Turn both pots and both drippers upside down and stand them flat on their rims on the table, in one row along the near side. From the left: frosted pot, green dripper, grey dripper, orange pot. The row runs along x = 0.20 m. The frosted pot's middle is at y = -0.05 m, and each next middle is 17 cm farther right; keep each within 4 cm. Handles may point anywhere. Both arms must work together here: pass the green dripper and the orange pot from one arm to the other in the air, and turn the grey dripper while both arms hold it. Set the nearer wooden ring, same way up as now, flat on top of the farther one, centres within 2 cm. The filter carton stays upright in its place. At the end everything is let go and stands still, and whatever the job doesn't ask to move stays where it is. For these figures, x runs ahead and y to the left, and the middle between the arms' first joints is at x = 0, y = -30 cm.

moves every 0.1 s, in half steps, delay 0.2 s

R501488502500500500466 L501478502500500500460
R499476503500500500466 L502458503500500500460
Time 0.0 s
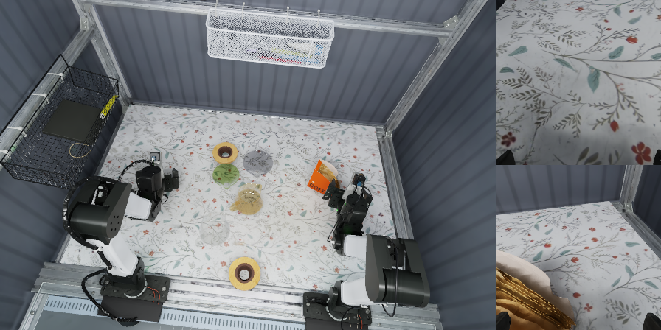C557 R596710371525529592596503473095 L429728390492548587600508505096

R496452505500498500483 L525426506496510500465
R492428507 L545400513496518500485
R460430508496482498500 L579394506488534503492
R429450503486470497500 L605412488475546506500
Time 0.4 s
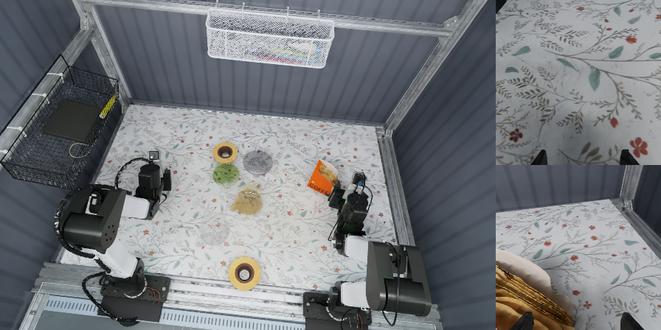C557 R596707370525530592596502473062 L429723390492550586600508504046

R394482494476454496500 L618432459466554509500
R377502486471446494500 L619438438460558510500
R371510473470442493500 L609434409460560510500
R372508465473440493500 L600424391460560510500
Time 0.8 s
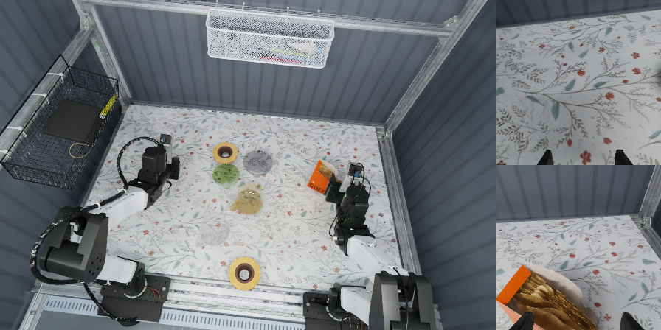C557 R585698371512532594599501488062 L445706391510555583598509483043

R376500453475440494500 L584420368462560511500
R380494444477440493500 L573420353464560510500
R383492430477438493500 L551426336464558510500
R388490423478438495500 L536430327464556510500
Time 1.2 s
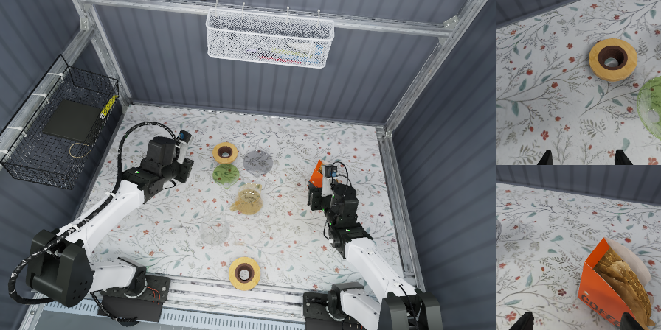C557 R564700365484544588598498518062 L461692377530567568588508453043

R405492420480444494500 L517436326466552509500
R419494420481448495500 L504440329469548507500
R440494431485460495500 L493458357474538507500
R454492444489468497500 L490470382478532506500
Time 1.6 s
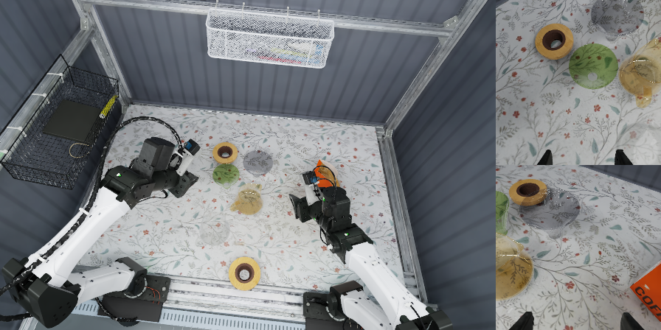C557 R546699354461553575588499547062 L468679354543576549572503431043

R472492465493480500500 L491484424483520506500
R484488482496488500500 L495492454488514503500
R491486494500494500500 L499492475493508500500
R492482498 L501490483496506498500
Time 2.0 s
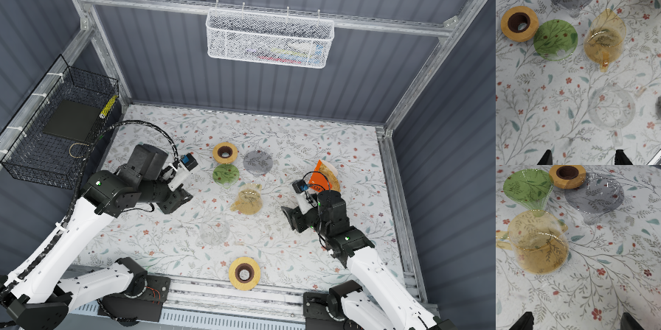C557 R540700346451558565580501560062 L467675339546581535563498422043

R493482500 L504486488500506496500
R493480500 L504484491501506497500
R494482501 L505484492
R496488500 L502488496
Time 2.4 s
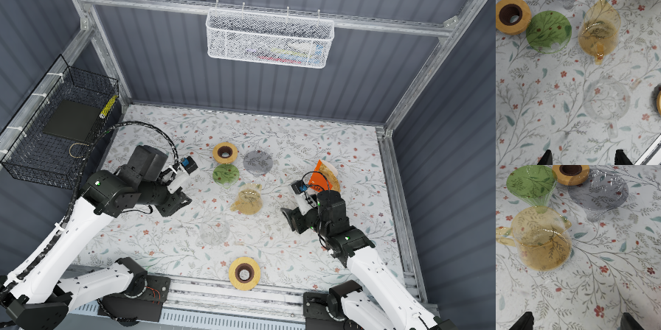C557 R540700345451559564580501560062 L467675337546583532561497421043

R497494499 L502496496
hold
hold
hold
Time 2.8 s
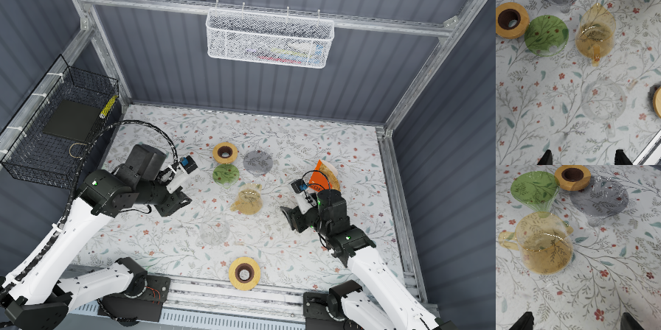C557 R539698346450558564579501561062 L467674337548582532560496420043

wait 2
L507518503491494505500
L512536504482490513500
L522570505471480529500
L526594508463470543500
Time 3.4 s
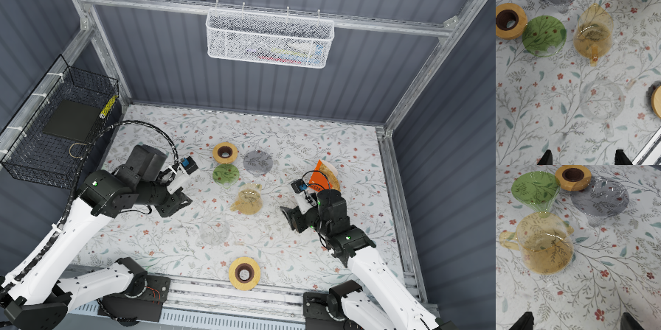C557 R539698345450558564579501561062 L468674336548582531559496419043

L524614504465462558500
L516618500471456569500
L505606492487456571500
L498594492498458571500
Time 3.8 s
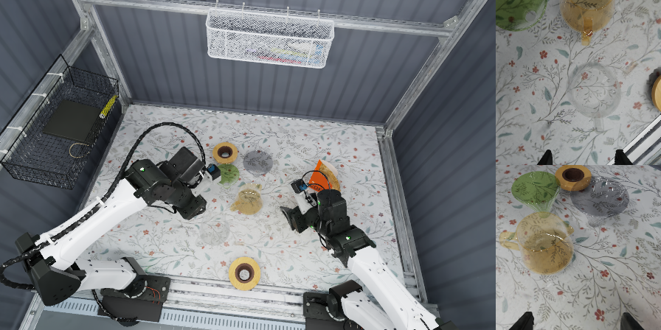C557 R539698345450558564579501561062 L476689335527595515565494424043

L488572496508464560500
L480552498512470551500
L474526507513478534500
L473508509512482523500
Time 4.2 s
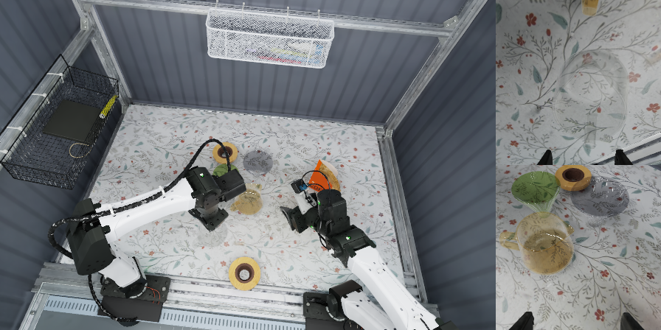C557 R539698345450558564579501561062 L481704331495599511572511432042

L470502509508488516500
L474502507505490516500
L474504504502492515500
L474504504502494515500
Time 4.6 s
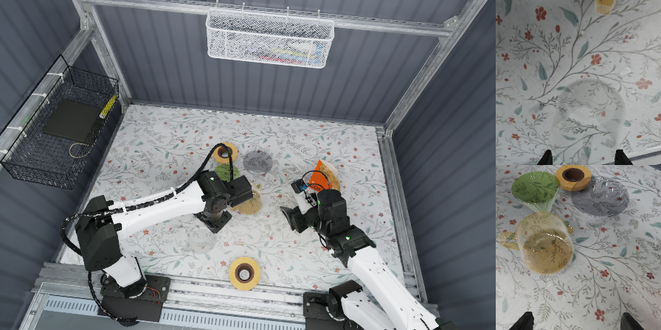C557 R539698345450558564579501561062 L480706332489598514575517437042

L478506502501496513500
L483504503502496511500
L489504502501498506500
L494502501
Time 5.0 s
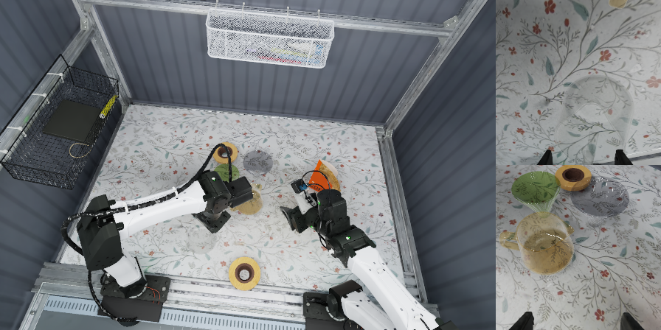C557 R539698345450558564579501561062 L478706332484598515576522438042

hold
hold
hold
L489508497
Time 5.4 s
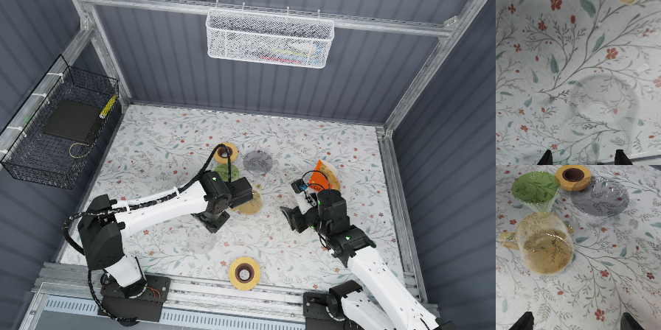C557 R539698345450558564579501561062 L477706333482597516576524439042

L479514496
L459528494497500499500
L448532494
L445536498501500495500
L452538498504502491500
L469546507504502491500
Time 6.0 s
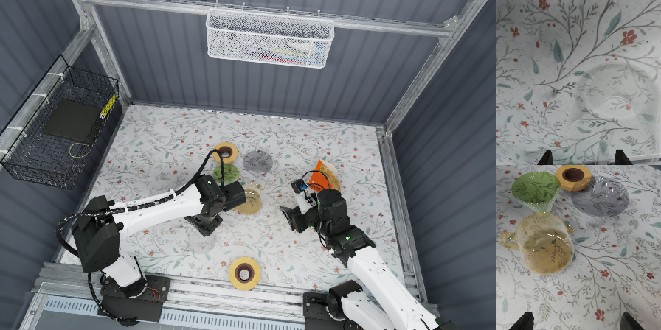C557 R539698345450558564579501561062 L470711331478597513576525440042

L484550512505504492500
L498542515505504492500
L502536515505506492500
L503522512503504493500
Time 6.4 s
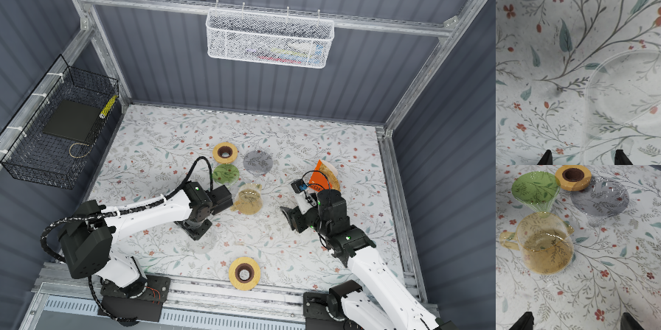C557 R539698345450558564579501561062 L463719330478597512577525441042

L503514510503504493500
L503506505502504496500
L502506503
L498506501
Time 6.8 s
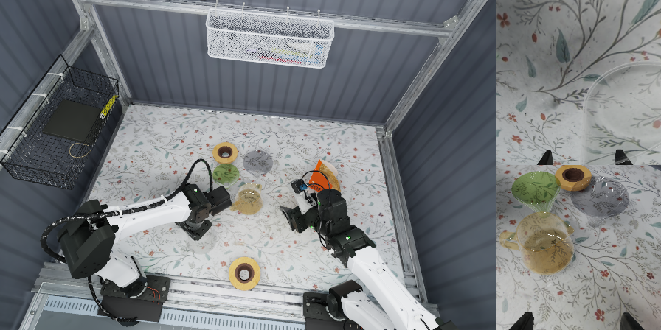C557 R539698345450558564579501561062 L463721332481597514577524441042

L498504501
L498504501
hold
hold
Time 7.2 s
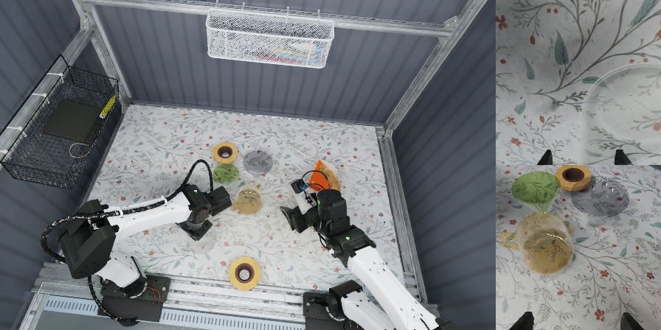C557 R539698345450558564579501561062 L463722332481597514576524440042

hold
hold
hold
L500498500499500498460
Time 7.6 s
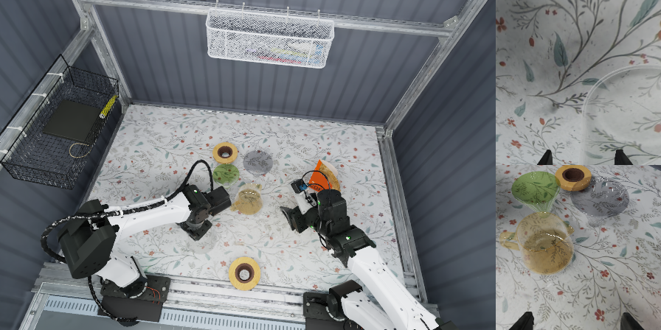C557 R539698345450558564579501561062 L464722332481597515576524440042

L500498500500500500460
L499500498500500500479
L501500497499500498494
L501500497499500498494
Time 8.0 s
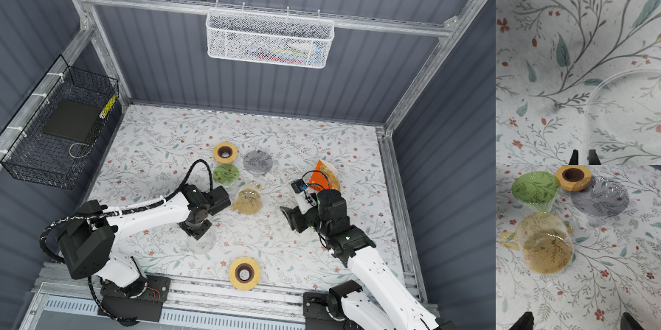C557 R539698345450558564579501561062 L463722332482597515576524440007

L502500496499500498494
L503476498
L504454500
L504412500
L509376504
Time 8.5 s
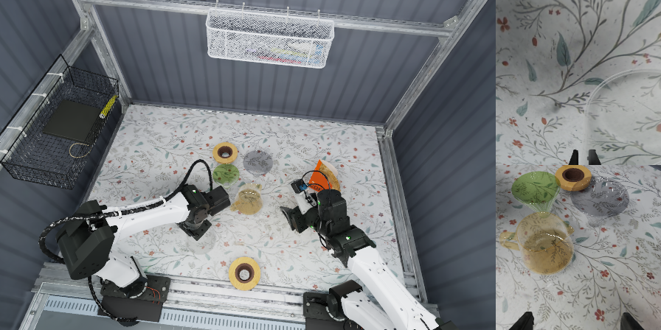C557 R539698345450558564579501561062 L463722332481597515576524440007

L511358503499496491494
L504358500497490490494
L514400508493476474494
L526442519490464457494
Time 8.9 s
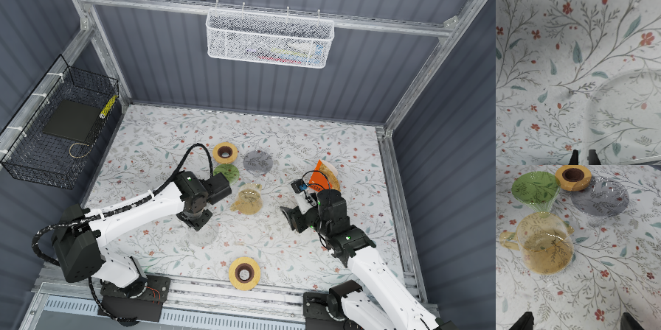C557 R539698345450558564579501561062 L466704334486597517577522441007

L543474537493456441494
L563480551497456429494
L582470570505456420494
L588462580508458413494
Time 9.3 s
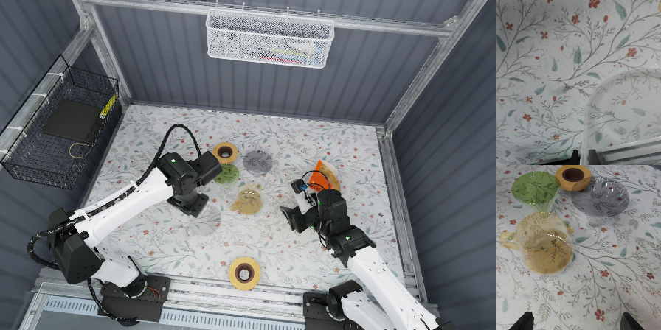C557 R539698345450558564579501561062 L467696338499599512589506455007

L588454592512462411494
L589446601516466406494
L588432611521470403494
L586418616526474400494
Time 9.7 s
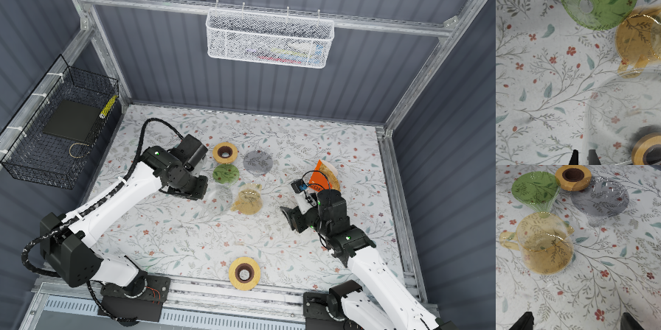C557 R539698345450558564579501561062 L474694349529594518594475477007

R487492510499500514500 L584406615532482399494
R472482519499502526500 L582398612537488398494
R448466534497502549500 L575394597540496404494
R431454544494502567500 L571386586544502406494
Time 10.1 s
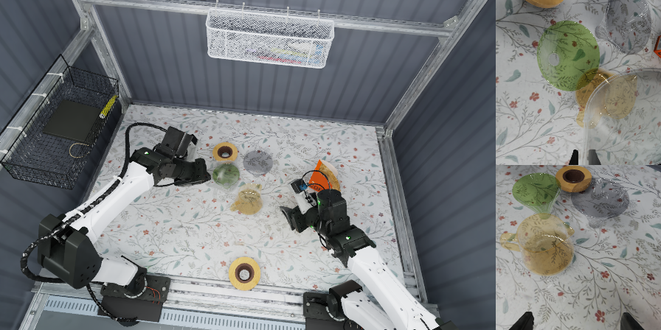C557 R538697346449557564579502561062 L480693363556577531582443492007

R415440544490498581500 L564384567545508412494
R408426541490494588500 L556386550547512416494
R408418530488486592500 L546386530549516422494
R412414520484482594500 L537388515549520426494
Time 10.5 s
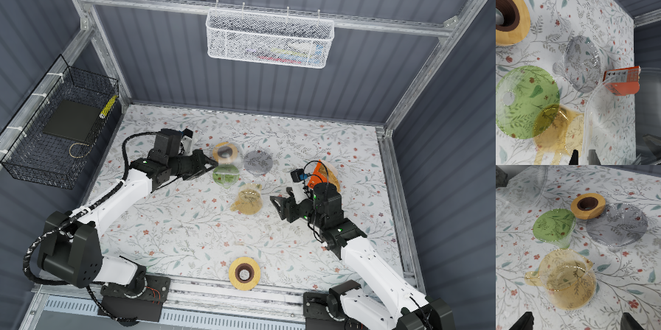C557 R529693352436544563576526559062 L486690373576551541558419492007

R417414506480474591500 L527388498549524433494
R423416493478466588500 L520390486549526438494
R433424478476460580500 L514398477546526449494
R440432466473456572500 L511406475545524459494
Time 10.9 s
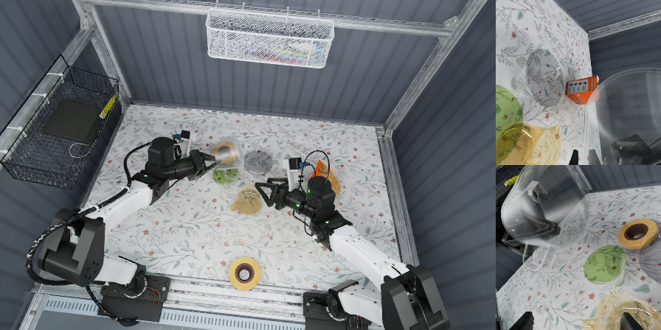C557 R516683357419518556554560559062 L489687374587524544534407484007

R454446462479460557500 L510412482540520469494
R467458461482464544500 L509422488536516478494
R482472471489476528500 L508434493530512484494
R492484479493486516500 L507446496526508489494
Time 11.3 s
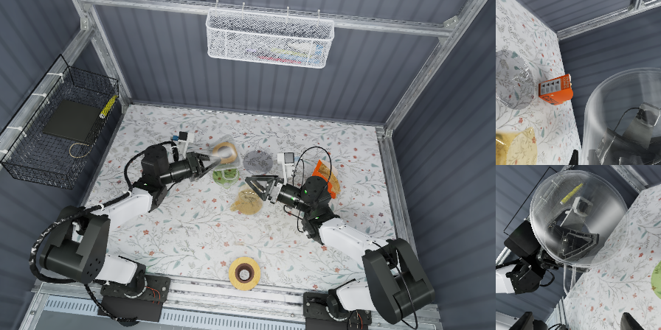C557 R507674354408495540520580557062 L489681372592506539518405474007

R497496488495492508500 L505452497523508491494
R499506494495496503500 L505456497523506491494
R500512496 L504456500521506492494
R501514497 L505460501519504493494
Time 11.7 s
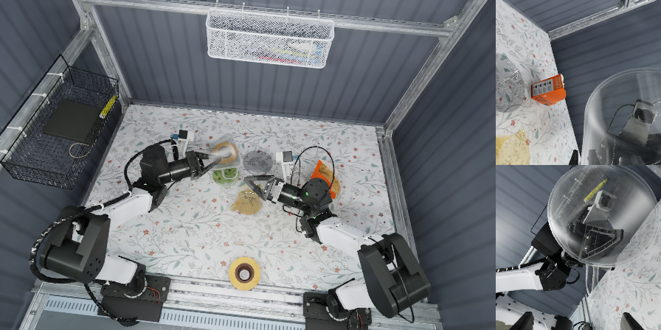C557 R506670351406487532508582557062 L490679371593503537515405471007

R502516499 L502468503516502492494
R500518500 L500472504513500494494
R502516499 L500476504510500497494
R502510499 L500484504506498499494
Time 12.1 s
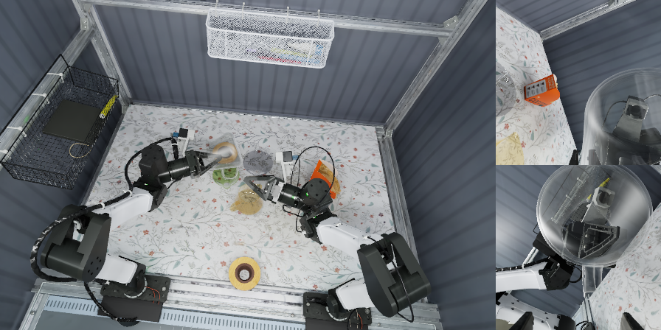C557 R505670351406486532506583556062 L490676370594499535512407466007

L500488504
L499494503
hold
hold
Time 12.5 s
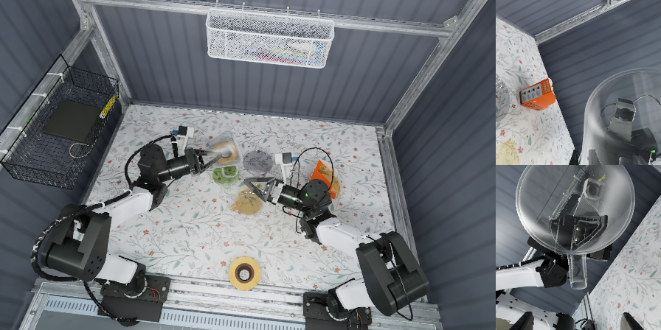C557 R505672351406487532507583555062 L490674371594496535510408463007

hold
R492498502503500501500
R483498506
R467496511505502501500
R456492517510504501500
R453480526513506502500
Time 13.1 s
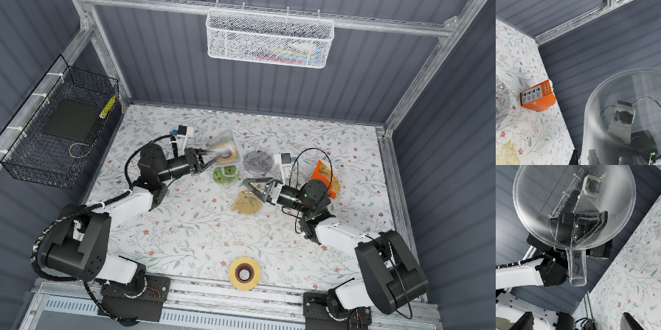C557 R504673350406488531507584554062 L490674371593496536511408462007

R455472530514508503500
R460470531514508503500
R465474528511508503500
R473478525508508502500
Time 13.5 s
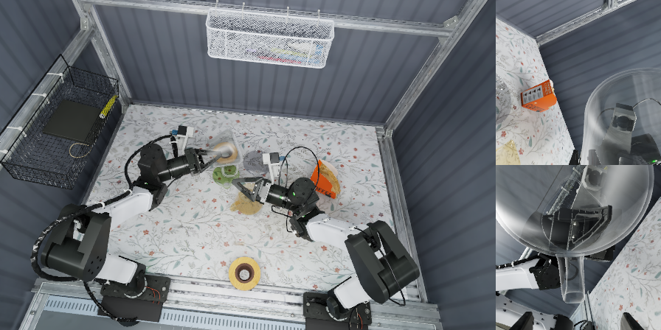C557 R496673352405488530506583555062 L490674371593497536511408463007

R478480522508506502500
R485482518507506500500
R490486515507506500500
R494486513505506501500
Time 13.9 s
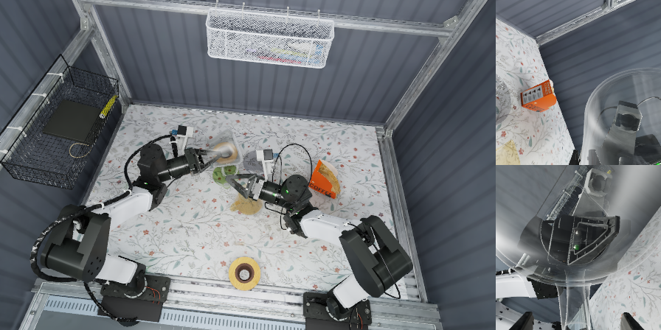C557 R493672354406486530506582556062 L490674371593497536511408463007

R495488510504504500500
R495488510504504500500
R495488510504504500500
R496490509
